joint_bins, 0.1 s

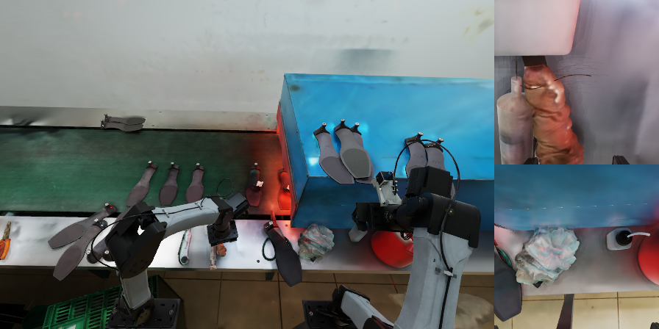R joints -23 62 90 -92 -10 -18, 187 -356 314, 47 -1 -88, -3 -100 0, 92. L joints -46 106 70 -54 0 -61, 224 72 45, 0 0 -100, 25 -97 0, 46. Camera -109 2 856, 67 -1 -75, 0 -100 2

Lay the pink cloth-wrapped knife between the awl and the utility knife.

128 128 128 128 128 128 255 128 129 126 131 128 128 130
